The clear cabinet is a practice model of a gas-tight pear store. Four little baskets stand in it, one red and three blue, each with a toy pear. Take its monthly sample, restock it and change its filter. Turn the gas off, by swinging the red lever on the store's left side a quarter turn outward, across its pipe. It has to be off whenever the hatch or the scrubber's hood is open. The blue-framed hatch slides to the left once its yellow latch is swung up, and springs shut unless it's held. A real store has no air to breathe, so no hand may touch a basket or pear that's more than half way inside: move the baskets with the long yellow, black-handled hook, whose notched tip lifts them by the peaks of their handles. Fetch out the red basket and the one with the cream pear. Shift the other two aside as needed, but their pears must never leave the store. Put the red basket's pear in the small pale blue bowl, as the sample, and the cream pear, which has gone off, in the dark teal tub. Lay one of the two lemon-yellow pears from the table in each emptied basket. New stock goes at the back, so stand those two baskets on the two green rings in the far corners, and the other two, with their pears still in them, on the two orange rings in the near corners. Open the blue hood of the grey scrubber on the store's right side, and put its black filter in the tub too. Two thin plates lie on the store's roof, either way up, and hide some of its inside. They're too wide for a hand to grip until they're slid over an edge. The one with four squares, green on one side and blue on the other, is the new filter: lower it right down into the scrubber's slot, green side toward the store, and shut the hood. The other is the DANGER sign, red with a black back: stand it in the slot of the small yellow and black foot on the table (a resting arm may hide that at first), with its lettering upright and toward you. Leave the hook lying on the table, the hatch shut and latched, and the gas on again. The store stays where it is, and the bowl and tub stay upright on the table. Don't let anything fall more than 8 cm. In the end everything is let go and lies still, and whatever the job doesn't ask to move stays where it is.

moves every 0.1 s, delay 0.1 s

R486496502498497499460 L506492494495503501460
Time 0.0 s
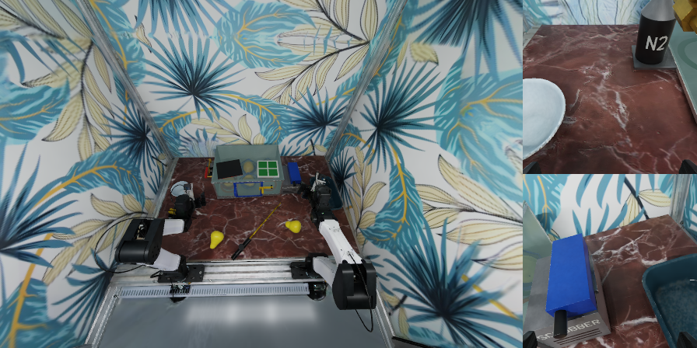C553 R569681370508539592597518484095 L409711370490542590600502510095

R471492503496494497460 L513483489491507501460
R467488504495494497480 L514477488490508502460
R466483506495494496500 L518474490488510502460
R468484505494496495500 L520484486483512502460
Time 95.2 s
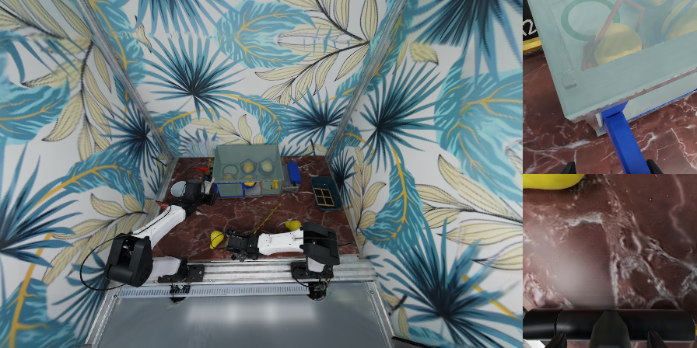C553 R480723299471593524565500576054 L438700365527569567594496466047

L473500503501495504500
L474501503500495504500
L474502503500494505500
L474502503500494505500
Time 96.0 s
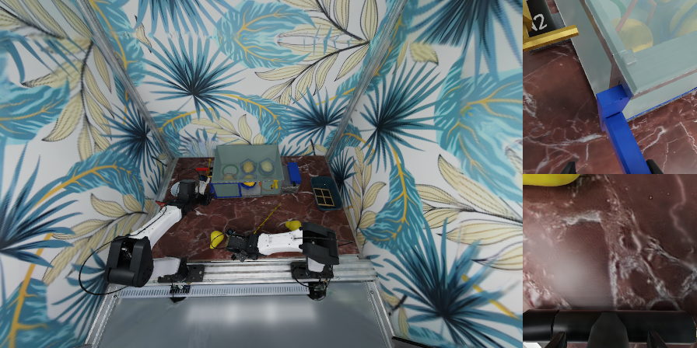C553 R480724300472593525564500576054 L433700364528570566594494466048

L480502503500493506500
L480502503500493506500
L479502503500493506500
L479502503500493506500
L480502503500493506500
L480502503500493506500
L479502503500493506500
L480502503500493506500
L480502503500493506500
L479502503500493506500
L500500500500500500500
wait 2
L496500501
L494500501
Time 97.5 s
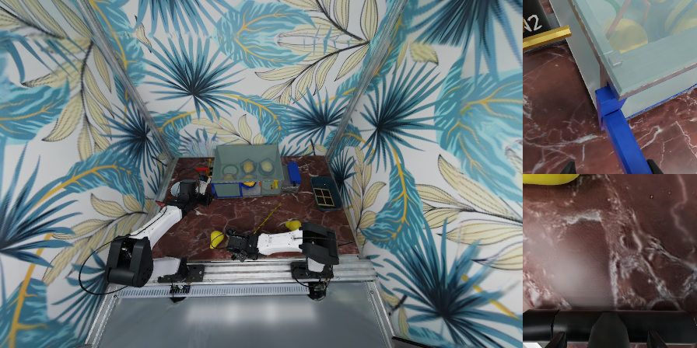C553 R480724299472593524564500576054 L435700364530569566593494464048

L496500501
L498500500500499500500
L499500500
hold
L498500501
L496500501
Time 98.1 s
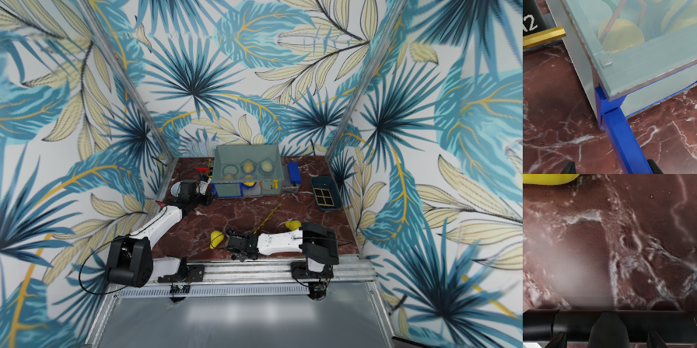C553 R480724299472593524564500576054 L436700364531569565593493464048

L496500501
L495500501
L495500501
L495500501
L495500501
L495500501
L495500501
L495500501
L495500501
L495500501
L495500501
L496500501
L496500501
L496500501
L496500501
L496500501
L497500501
L497500501
L497500501
L497500501
L497500501
L497500501
L497500501
L498500501
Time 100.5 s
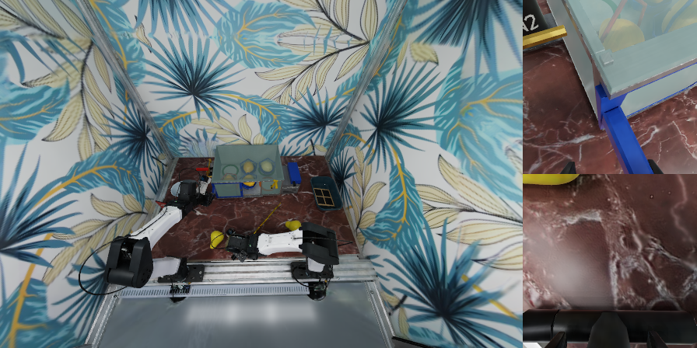C553 R480724299472593524564500577054 L435700363530569565593493464048

L498500501
hold
L499500501
L499500501
L498500501
L499500501
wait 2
L494500502
L489501503500498501500
L490501503
L490501504
L490501505501498500500
L490501505
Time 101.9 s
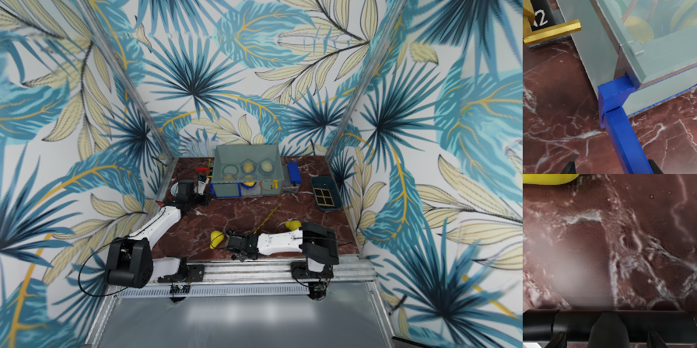C553 R480724299472593524564500577054 L432701363529570565594493467048

L490500506501498501500
L490500506501498501500
L489500507502498501500
L491499507
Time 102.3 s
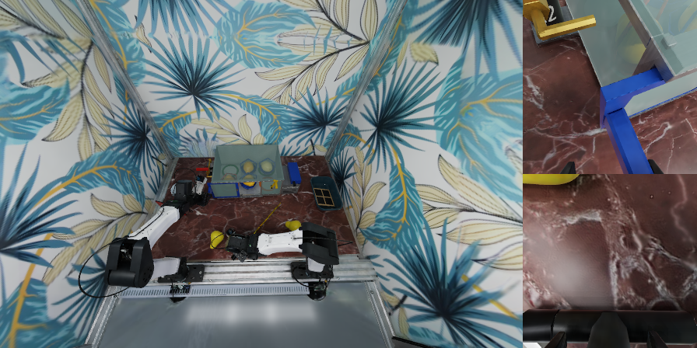C553 R480724299472593524564500577054 L430701363527570566595492469048

L494499506
L497499506
L498499506
L499499506
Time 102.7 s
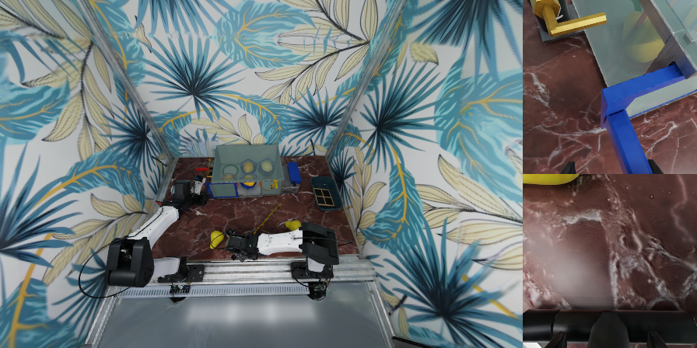C553 R480724299472593524564500577054 L428701363526571566595493470048

L498499506
L499499506
L499499506
L499498506
L499499506
L499499506
L499499506
L499499506
L499499506
R500500500500500500460 L499499506
R500500500500500500460 L499498506
R500500500500500500464 L499498505
R500500500500500500476 L500498504
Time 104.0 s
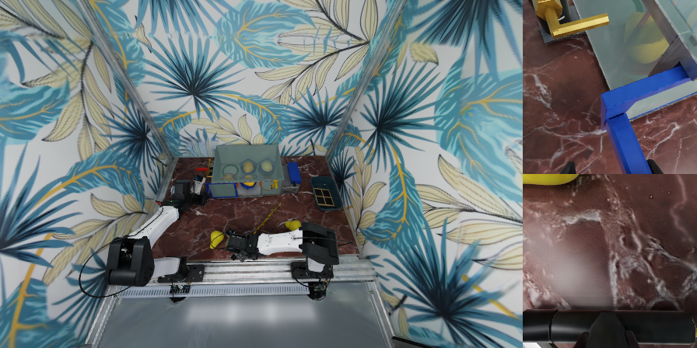C553 R480724300472593524564500576024 L428701364526570566595494470048

R500500500500500500476 L501498503
R500500500500500500476 L501498503
L501498503
L501498503
L501498503
L501498503
L501497502
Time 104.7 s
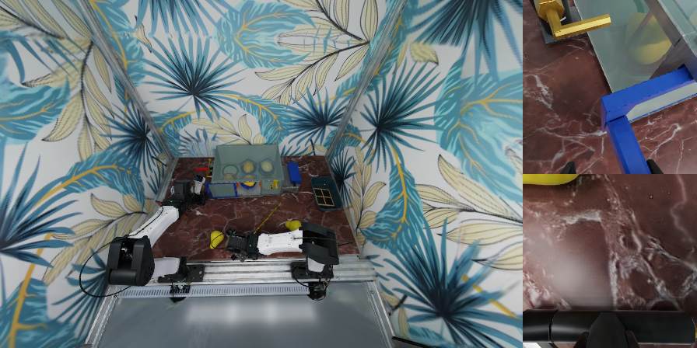C553 R480724300472593524564500576024 L427701364526570567595494470048

L501497502
R502476499 L501497502
R503452499 L501497502
R503433497 L501497502
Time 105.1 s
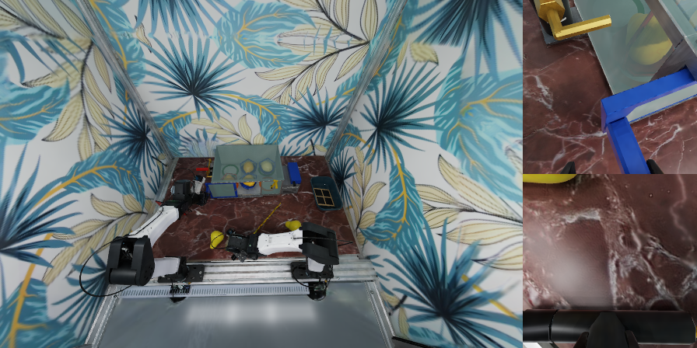C553 R481723299474593524564499577024 L427701365526570567595494470048

R499419497501499503490 L501497501
R494430485500491505490 L501497501
R494448472499483503490 L501497501
R494473462499476501490 L501497501
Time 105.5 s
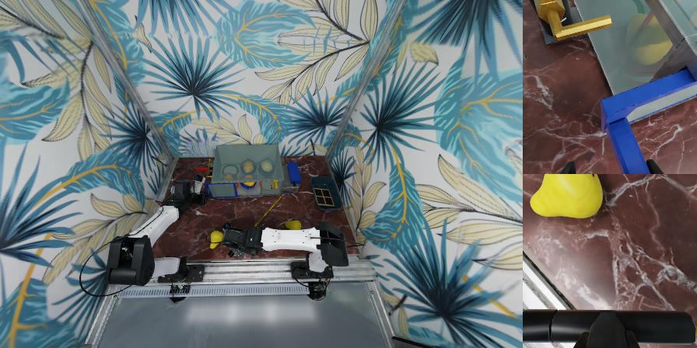C553 R479704298470593523562501578024 L427701365526570567595494470048

R492486460500472502490 L501497501
R492489466500471504490 L501497501
R493490470500471505490 L501497501
R498489482501471507490 L501497501
